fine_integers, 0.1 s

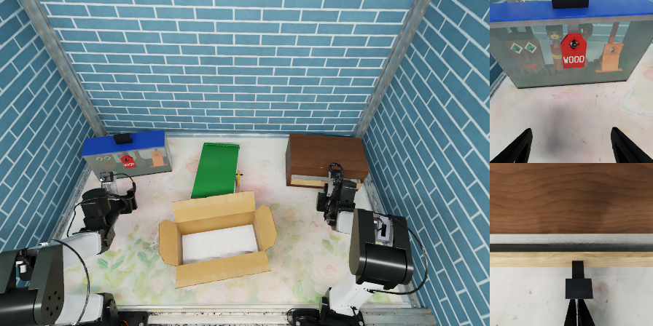R 404 -370 49, 78 -6 -62, -8 -100 -1, 0. L 378 348 105, 90 10 -41, 11 -99 0, 75. Camera -132 -48 875, 64 -2 -77, -1 -100 2
40376,-37031,4914,27995,-1217,13490,0,37782,34839,10485,-25869,-1436,-16652,7539

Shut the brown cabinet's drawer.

42038,-37269,6538,27573,-1164,14199,0,37806,34840,10505,-25868,-1430,-16656,7560
